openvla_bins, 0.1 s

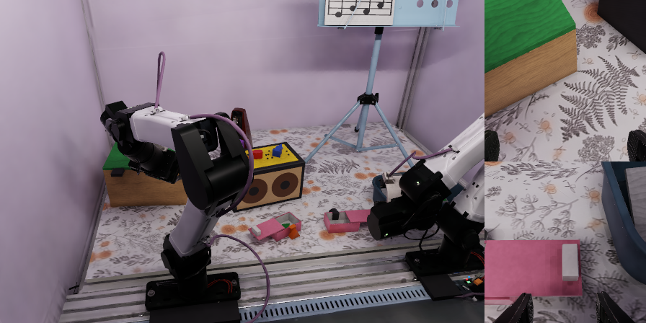R 356 133 971, -8 10 99, 100 -5 8, 33. L -188 23 948, 20 33 92, 91 27 -30, 71. Camera 688, 1 -85 -52

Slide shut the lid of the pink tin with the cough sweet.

128 128 128 128 129 128 92 139 128 127 134 133 135 197
